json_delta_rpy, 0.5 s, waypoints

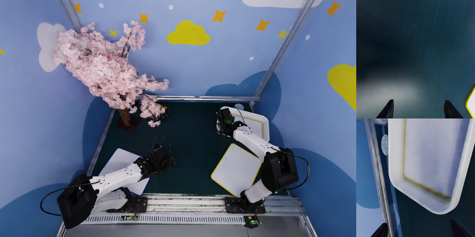R 419 -259 171, 66 -36 -66, -66 16 -74, 66. L 203 91 72, 44 -43 -79, 18 -82 54, 56. Camera -126 55 888, 63 -1 -78, 0 -100 1

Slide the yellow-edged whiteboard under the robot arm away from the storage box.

{"right": {"position": {"x": -45.4, "y": -32.5, "z": -48.0}, "rotation": {"roll": -4.7, "pitch": 8.4, "yaw": 9.4}, "grip": 0.46}, "left": {"position": {"x": 0.1, "y": 0.0, "z": 0.1}, "rotation": {"roll": -0.1, "pitch": 0.1, "yaw": 0.2}, "grip": 0.59}}
